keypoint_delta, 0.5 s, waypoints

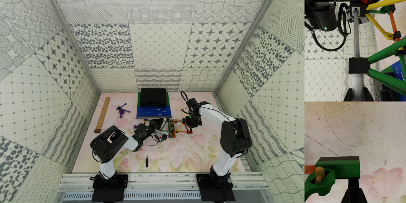R 275 797 425, 1 100 2, 100 -1 -5, 10. L 61 712 430, 75 1 66, -1 100 -1, 15. Camera 877, -1 77 64, 100 1 0

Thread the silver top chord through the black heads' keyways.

R499500500509500500489500501 L498501498500483502500513501
